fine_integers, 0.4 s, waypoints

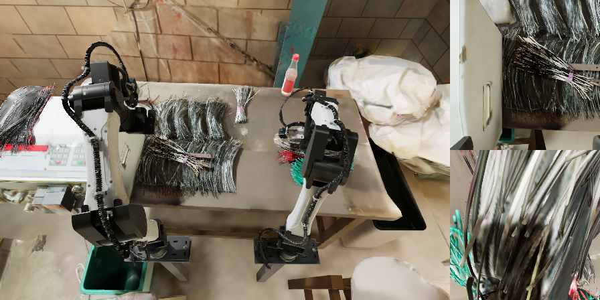R 359 -323 97, 5 -17 -98, 97 -23 9, 50. L 272 257 312, 45 1 -89, 0 -100 -1, 94. Camera -187 -4 877, 56 0 -83, 1 -100 1
35916,-32287,9706,23412,18366,-989,4966,27229,25669,31225,-30450,-40,-7302,9395

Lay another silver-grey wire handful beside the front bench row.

33575,-22248,11132,28158,11261,-1042,3882,27219,25666,31235,-30451,-40,-7304,9400
